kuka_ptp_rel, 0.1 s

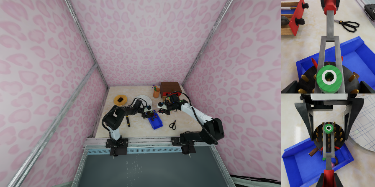R joints 19 77 55 -46 -40 -58, 240 -110 156, 6 70 -71, 99 -10 -1, 12. L joints -34 101 48 7 52 39, 250 -23 95, -8 -89 -45, -100 9 1, 76. Camera -134 87 887, 64 -1 -77, -2 -100 -1

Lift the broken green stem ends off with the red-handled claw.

R: PTP_REL {A1 -0.81, A2 -0.78, A3 0.29, A4 -3.43, A5 1.17, A6 -1.90}
R: GRIP(0.0)
L: PTP_REL {A1 1.73, A2 -0.85, A3 -0.61, A4 -2.16, A5 0.99, A6 2.36}
L: GRIP(64.2)
